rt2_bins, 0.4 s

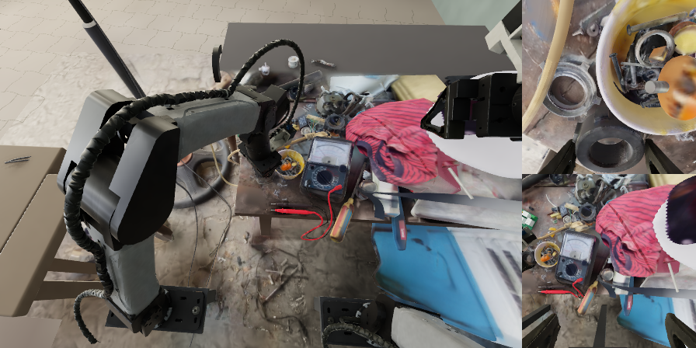R 279 -274 323, 49 0 -87, 1 -100 1, 93. L 355 21 34, 5 -6 -100, -74 -67 0, 60. Camera 61 -4 564, 45 5 -89, 6 -100 -2

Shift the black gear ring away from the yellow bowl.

0 128 128 128 128 128 128 0 123 137 134 128 128 128 97
